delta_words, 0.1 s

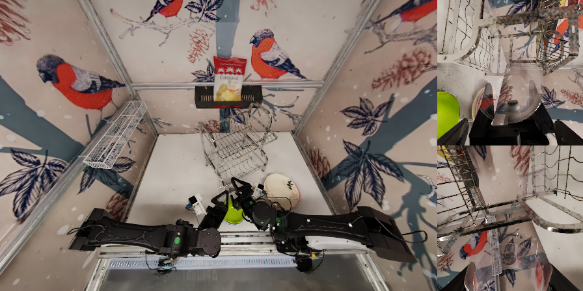R 58 576 247, -53 12 84, -9 98 -20, 72. L 15 557 179, 47 21 86, 17 -98 14, 90. Camera 797, -1 77 64, 100 1 0

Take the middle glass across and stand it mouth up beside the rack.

R right 0 tipaway 0 close 40 L right 4 down 4 away 17 tipaway 0 open 1
